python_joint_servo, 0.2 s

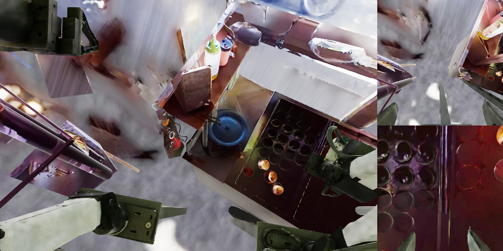R joints -24 141 28 45 -1 -4, 259 -341 93, 37 -14 -92, -35 -94 1, 56. L joints 13 78 98 -85 7 11, 274 273 581, 45 -2 -90, 1 -100 3, 92. Camera 61 4 829, 36 15 -92, 17 -98 -9
right.servo_j([-0.427, 2.457, 0.493, 0.789, -0.013, -0.067])
right.gripper.move(0.056)
left.servo_j([0.222, 1.359, 1.719, -1.491, 0.127, 0.185])
left.gripper.move(0.092)

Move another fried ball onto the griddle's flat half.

right.servo_j([-0.312, 2.464, 0.406, 0.868, -0.012, -0.056])
